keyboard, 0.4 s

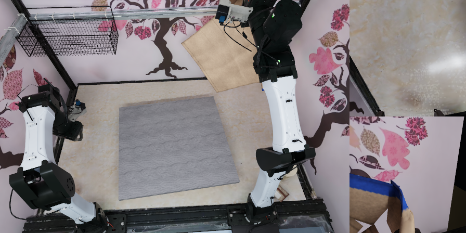R 207 286 612, -15 -30 94, 1 -95 -30, 12. L -405 715 375, -2 100 8, 96 4 -29, 44. Camera 922, -1 84 54, 100 1 0

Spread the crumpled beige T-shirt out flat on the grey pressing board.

R> a33 f3 s36 k5 x12
